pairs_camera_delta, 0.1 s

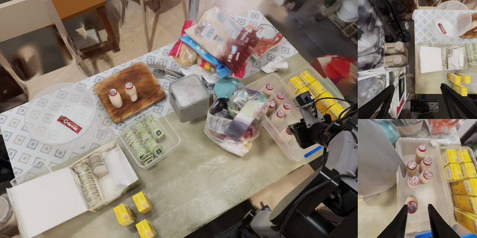R 361 17 785, -15 -20 97, 91 -41 6, 41. L -402 218 475, -23 2 97, 87 -44 22, 92. Camera 828, 0 -44 -90

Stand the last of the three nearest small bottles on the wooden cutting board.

R: position x=-6 y=+2 z=-3 rotation rx=+1.0 ry=-1.9 rz=-0.2 grip=-1 | L: position x=+0 y=+0 z=+0
